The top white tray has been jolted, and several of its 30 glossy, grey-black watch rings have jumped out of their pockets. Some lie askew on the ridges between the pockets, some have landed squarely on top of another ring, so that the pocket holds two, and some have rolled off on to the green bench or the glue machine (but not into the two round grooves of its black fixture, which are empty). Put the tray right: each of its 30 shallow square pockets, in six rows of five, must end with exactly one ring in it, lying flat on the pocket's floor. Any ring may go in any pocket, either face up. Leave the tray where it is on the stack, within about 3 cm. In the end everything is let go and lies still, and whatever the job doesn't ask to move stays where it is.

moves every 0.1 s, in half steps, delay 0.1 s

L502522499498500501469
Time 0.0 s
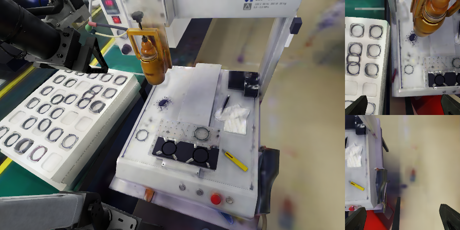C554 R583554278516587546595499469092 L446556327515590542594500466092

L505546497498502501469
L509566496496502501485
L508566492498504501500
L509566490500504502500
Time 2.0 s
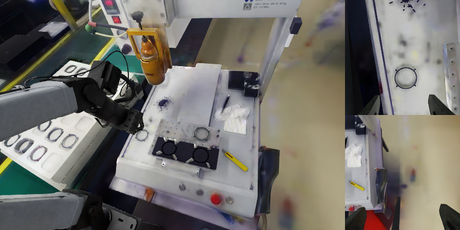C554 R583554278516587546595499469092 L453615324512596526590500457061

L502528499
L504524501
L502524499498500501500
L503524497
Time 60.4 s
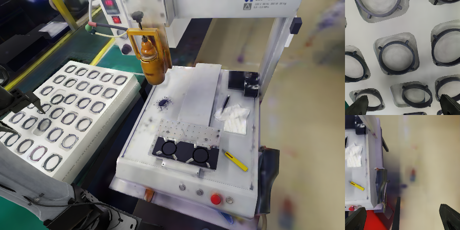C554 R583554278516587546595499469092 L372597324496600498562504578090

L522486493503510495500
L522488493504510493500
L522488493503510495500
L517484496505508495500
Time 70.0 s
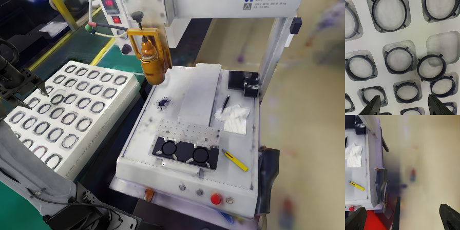C554 R583554278516587546595499469092 L376591342492600506559499581060

L499504537501478511500
L498508539501480511500
L498506531502484509500
L496508522502486509500
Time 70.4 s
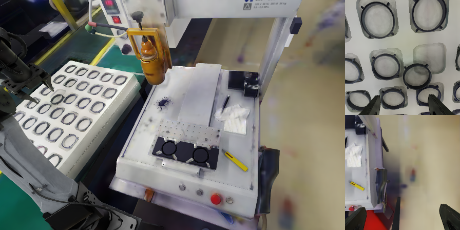C554 R583554278516587546595499469092 L377592348489599506553501585060

L496512516502486509500
L497514514502488509500
L500520508500488506500
L503526503497490505500
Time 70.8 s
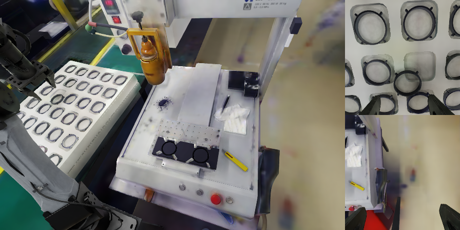C554 R583554278516587546595499469092 L377592353485598510548499588060

L504528499495490505500
L504526499495490505500
L503526497495492503500
L500522492495492503500
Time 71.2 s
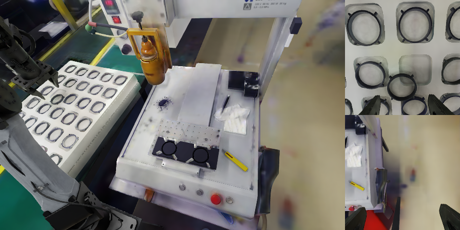C554 R583554278516587546595499469092 L378594354483598510546499589060

L501520490494494500500
L501516490494496500500
L500516492494496500500
L500516492494496500500
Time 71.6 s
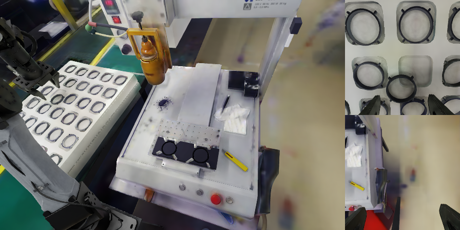C554 R583554278516587546595499469092 L378595354483598509545499589060

L500514492496496501500
L500510494
L499504498
hold
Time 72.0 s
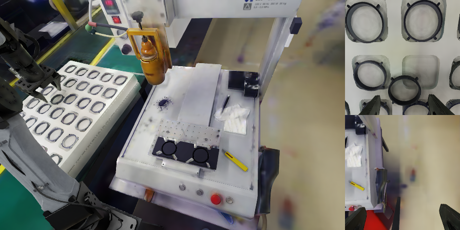C554 R583554278516587546595499469092 L378597353482598507543502590060

hold
hold
hold
L500504500
L500510500
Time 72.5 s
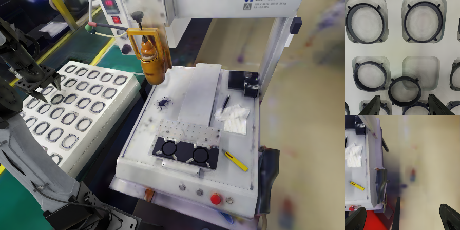C554 R583554278516587546595499469092 L378597353482598507543502590060

L502512499
L502510499
L500510500
L500504500
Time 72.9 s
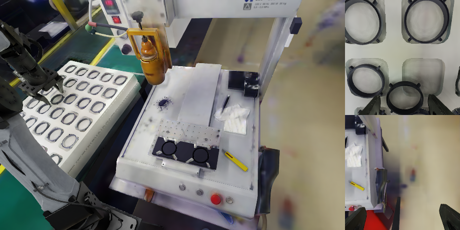C554 R583554278516587546595499469092 L378601353482598506543502590060

hold
L500494500
L500492500
L500492502
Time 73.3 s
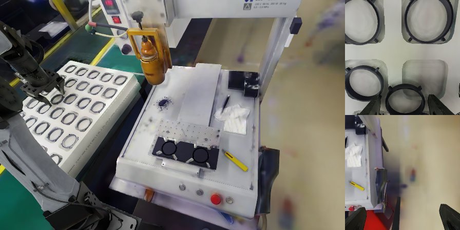C554 R583554278516587546595499469092 L378601353482598506543502590060

L500492500
L500492500
L500494500
L500494500
L500494500
L500494500
L500494500
L500494500
L500494500
L500494500
L500494500
L500496500
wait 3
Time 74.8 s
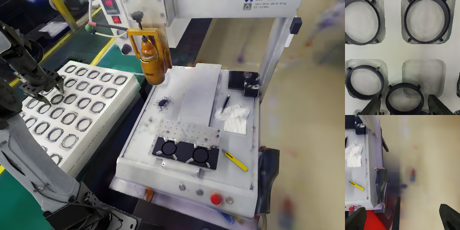C554 R583554278516587546595499469092 L378601353482598507543502590060

hold
L500500500500500500478
L500500500500502500478
L500500500500502500490
L500500500500500500494
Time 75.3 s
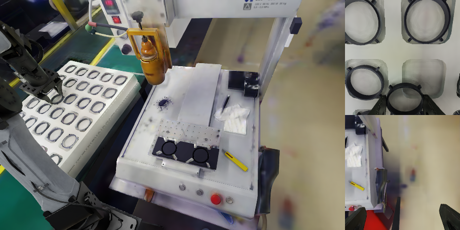C554 R583554278516587546595499469092 L378601353482598507543502590046

L500500500500500500494
L500500500500500500494
L497486505501502502504
L495472513505500503500
L496458509503500503500
L496448507
L492454516502500500500
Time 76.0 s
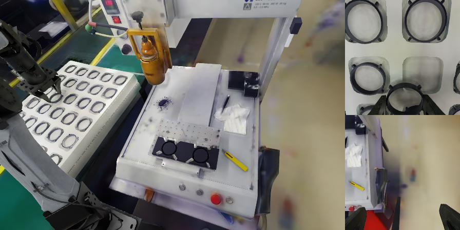C554 R583554278516587546595499469092 L378597353482598507543502590046

L487462528500500500500
L481492543
L481536543
L485558533491500496500
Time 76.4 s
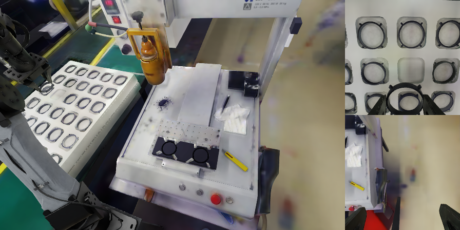C554 R583554278516587546595499469092 L376589357480597511543499590046

L490548522491500496500
L494538515495500497500
L497534514
L497538514
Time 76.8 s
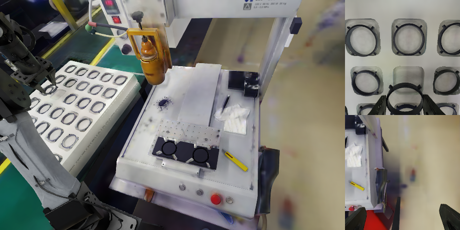C554 R583554278516587546595499469092 L375593359481598509543500590046

L498544508495498497500
L501552504491498496500
L501554504491498496500
L501548504493498496500
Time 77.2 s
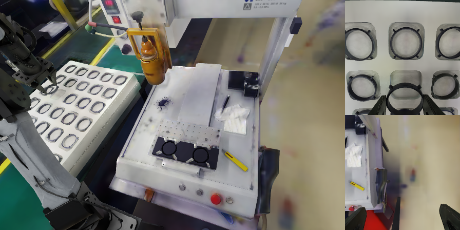C554 R583554278516587546595499469092 L374594360480598510543499590046

L501546502491498496500
L502540500491498496500
L501536502493498496500
L501536502493498496500
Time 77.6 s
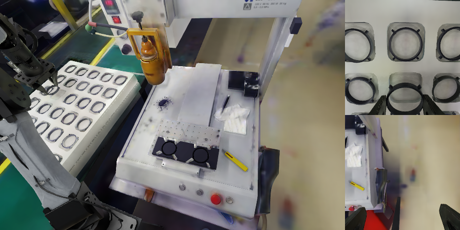C554 R583554278516587546595499469092 L374596360480598510543499590046

L501536502493498496500
L501534502493498496500
L501526502495500497500
L500510502
hold
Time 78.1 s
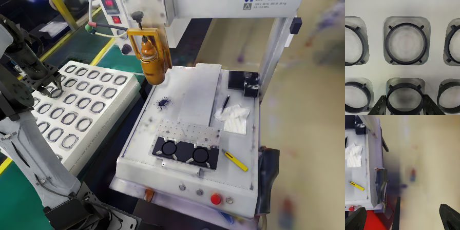C554 R583554278516587546595499469092 L374600360482598506543502590046

L500496500
L500496500
L500496500
L500496500
L500496500
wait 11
L500498502
L500500502
L500500502500500500507
hold
L500500500500500500515
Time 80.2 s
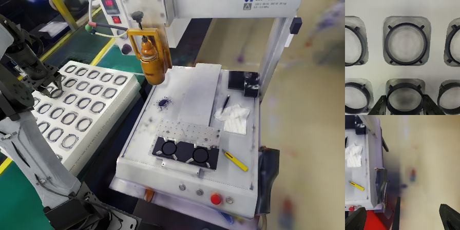C554 R583554278516587546595499469092 L374600360482598506543502590046

L500500500500500500515
L500500500500500500509
hold
hold
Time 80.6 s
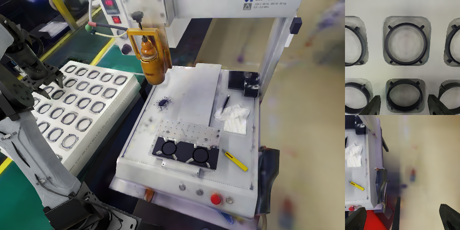C554 R583554278516587546595499469092 L374600360482598506543502590060

hold
L497486505503500503500
L493472511507500504500
L496458507505500503500
L497448503501500502500
L501438496501504504500
L502440492500508506500
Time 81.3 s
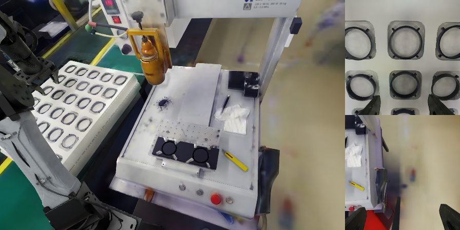C554 R583554278516587546595499469092 L374591360481598509543500590060

L505444481500510508500
L506434477503514511500
L508420467505514514500
L511404455506516516500
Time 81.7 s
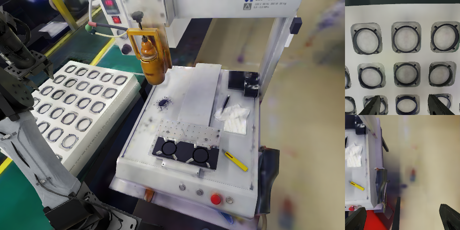C554 R583554278516587546595499469092 L376584358480597510547501588060

L513408450506516516500
L514420446504516516500
L514430444503516513500
L515434442501516513500
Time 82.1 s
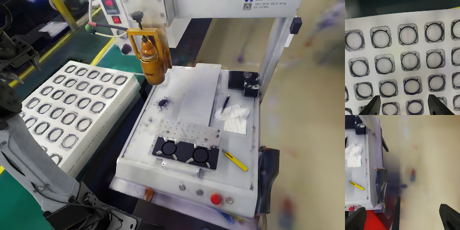C554 R583554278516587546595499469092 L378570351475595518554499584060

L517436440503516513500
L516438438503514513500
L516438436503514513500
L515442434503514513500
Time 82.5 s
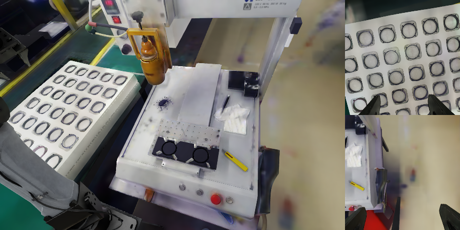C554 R583554278516587546595499469092 L382559343471593524561498579060

L518450428503512513500
L519454426503512513500
L520462431503512511500
L517472440501510511500
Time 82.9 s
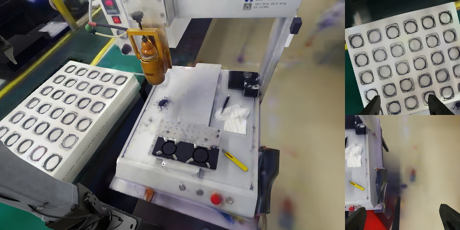C554 R583554278516587546595499469092 L387551332468590529566499575060

L514484452500510508500
L508494469499508506500
L506498475499506504500
L506502477
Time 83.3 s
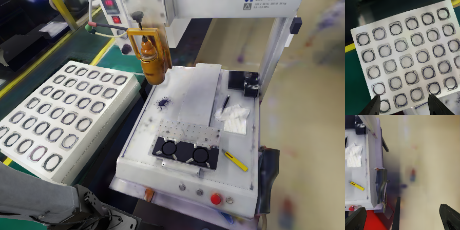C554 R583554278516587546595499469092 L389549326466589532569501572060

L506500475501504502500
L506498477
L505498479
L507500481501502502500
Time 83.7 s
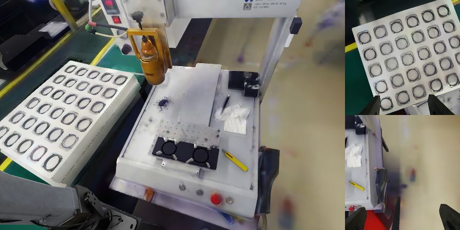C554 R583554278516587546595499469092 L391548323466588533570501571060

L507502481
L504502484500502502500
L502500490
L500502494
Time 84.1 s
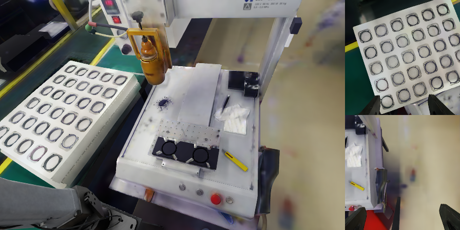C554 R583554278516587546595499469092 L392548321465588534571501571060

L499504496
L499504496
L499504496
L499502496
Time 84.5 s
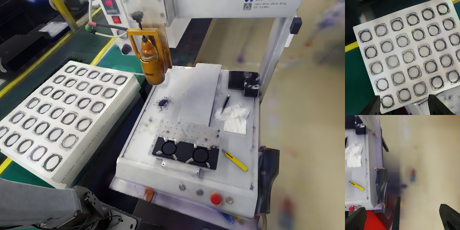C554 R583554278516587546595499469092 L392549321466588533571501570060

L497500497
hold
hold
hold
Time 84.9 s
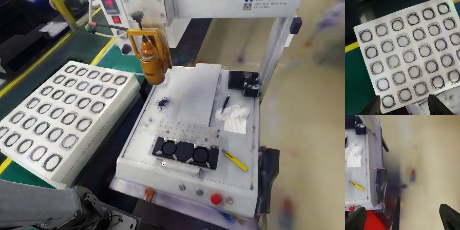C554 R583554278516587546595499469092 L392548320465588533571501570060

hold
hold
hold
hold
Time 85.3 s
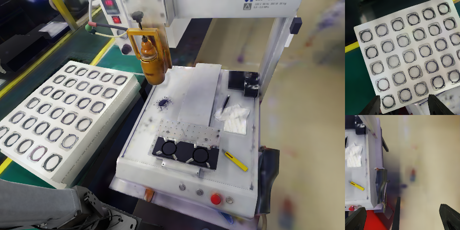C554 R583554278516587546595499469092 L392549320465588533571501570060

hold
hold
hold
hold
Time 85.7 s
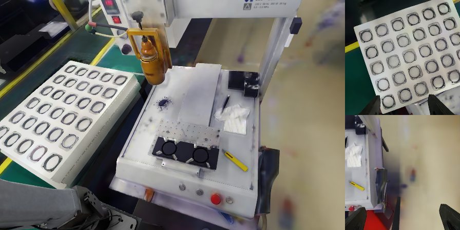C554 R583554278516587546595499469092 L392549320465588533571501570060

hold
hold
hold
hold
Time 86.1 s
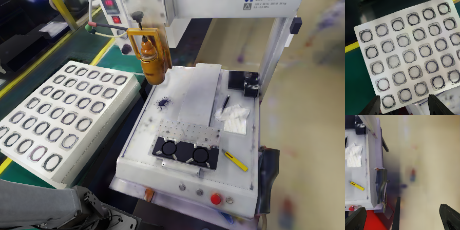C554 R583554278516587546595499469092 L392549320465588533571501570060

done
